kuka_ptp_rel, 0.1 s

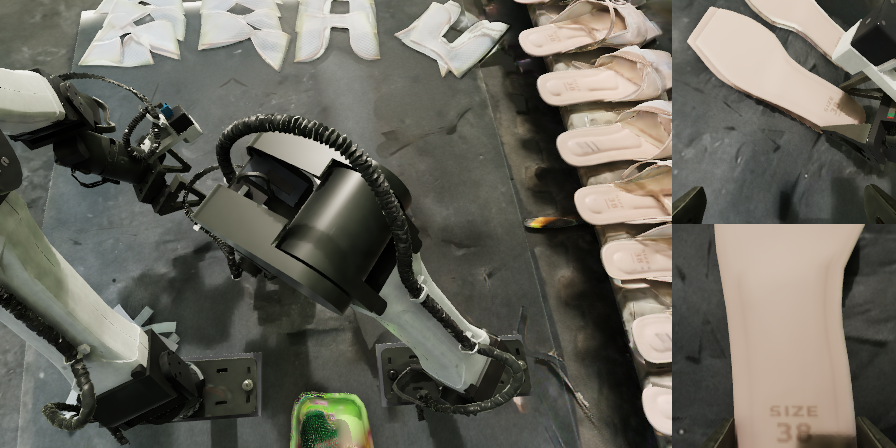R joints 54 133 53 6 18 54, 259 82 51, 41 3 -91, -3 -100 -4, 69. L joints 22 127 71 -49 37 81, 325 206 150, 2 -64 -77, -81 -46 36, 93. Camera 46 -8 749, 30 -5 -95, -6 -100 3

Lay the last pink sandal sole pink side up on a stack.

R: PTP_REL {A1 0.05, A2 -0.06, A3 0.02, A4 -0.22, A5 -0.03, A6 0.02}
R: GRIP(53.7)
L: GRIP(93.6)
